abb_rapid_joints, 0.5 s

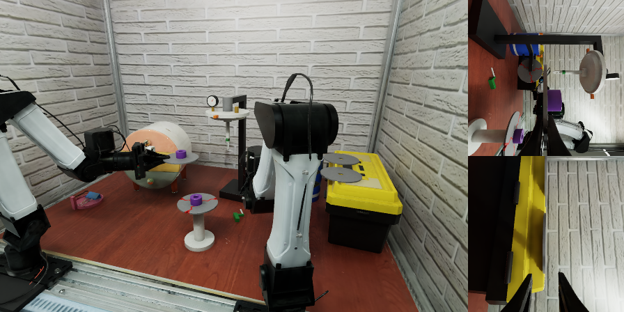R joints 23 90 23 68 81 -92, 318 -351 183, 54 -84 0, 2 1 100, 28. L joints -14 82 24 58 49 -90, 307 92 202, 44 -90 -1, 1 0 100, 4. Camera -350 -300 462, 92 24 -32, 25 -97 0
T_ROB_R: MoveAbsJ [23.0,89.9,23.1,68.3,80.5,-92.2], vmax, fine, tool0;
T_ROB_R: g_MoveTo 28.1;
T_ROB_L: MoveAbsJ [-14.3,82.3,24.2,57.9,49.0,-89.7], vmax, fine, tool0;
T_ROB_L: g_MoveTo 3.8;

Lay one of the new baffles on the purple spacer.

T_ROB_R: MoveAbsJ [19.3,93.9,26.7,69.4,76.5,-91.8], vmax, fine, tool0;
T_ROB_R: g_MoveTo 28.5;
T_ROB_L: g_MoveTo 0.0;
